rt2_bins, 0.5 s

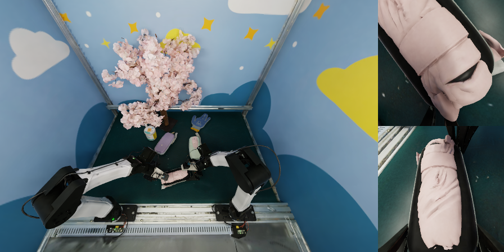R 201 -52 27, -21 77 -60, 97 25 -1, 80. L 198 108 28, 8 -41 -91, -89 38 -25, 10. Camera -52 -54 803, 63 -2 -78, -1 -100 2

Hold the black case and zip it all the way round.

0 128 128 128 128 127 128 142 112 127 128 138 141 190 234
